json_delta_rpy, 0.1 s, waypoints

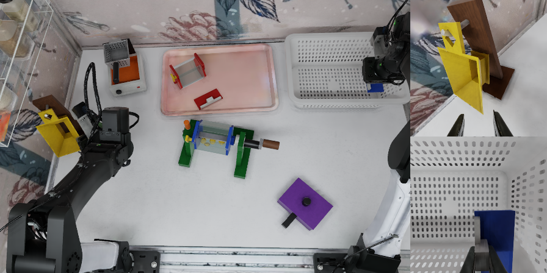R 519 -405 115, 36 -2 -93, -1 -100 1, 14. L 327 418 142, 40 79 -47, 75 -57 -34, 31. Camera -11 7 905, 40 8 -91, 2 -100 -8

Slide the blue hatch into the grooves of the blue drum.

{"right": {"position": {"x": -20.5, "y": 29.6, "z": 60.0}, "rotation": {"roll": 3.7, "pitch": -2.7, "yaw": 2.5}, "grip": 0.00}, "left": {"position": {"x": -0.8, "y": -0.4, "z": 0.5}, "rotation": {"roll": 0.1, "pitch": 0.3, "yaw": -0.3}, "grip": 0.34}}
